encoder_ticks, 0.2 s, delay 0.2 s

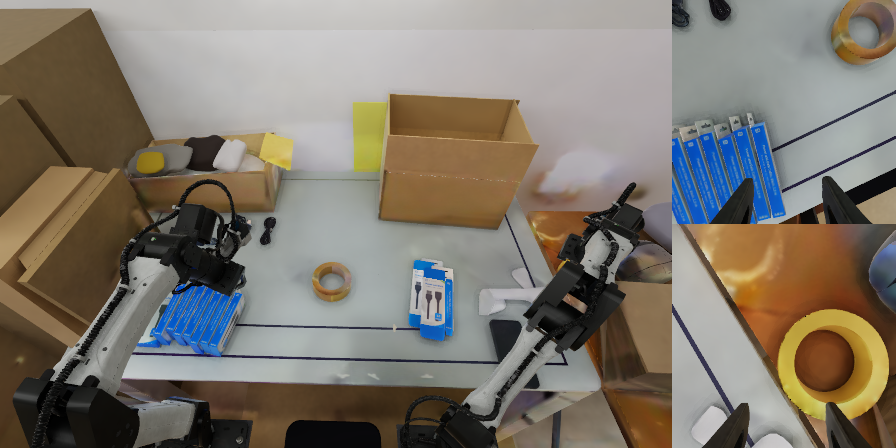R joints -44 137 125 -48 -6 -10, 430 -666 93, 43 -28 -86, -54 -84 0, 53. L joints -6 74 71 -65 8 18, 283 211 196, 37 -18 -91, -43 -90 0, 46. Camera -128 -42 850, 66 3 -75, 3 -100 -1
1542,3611,3475,1504,1980,1932,53,1976,2886,2860,1311,2135,2248,46

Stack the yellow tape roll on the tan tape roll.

1544,3679,3519,1524,1980,1933,53,1976,2887,2860,1311,2135,2248,46
